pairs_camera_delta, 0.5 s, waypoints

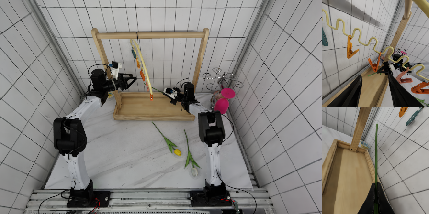R 26 -90 1004, -84 -27 47, 36 -93 10, 4. L -161 -168 854, 85 -39 35, 51 45 -73, 55. Camera 879, 0 -64 -76

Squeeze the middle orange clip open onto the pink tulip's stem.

R: position x=-79 y=-34 z=-37 rotation rx=+12.3 ry=-23.6 rz=+3.9 grip=-4 | L: position x=+1 y=+0 z=+0 rotation rx=+0.3 ry=+0.3 rz=-0.1 grip=-1
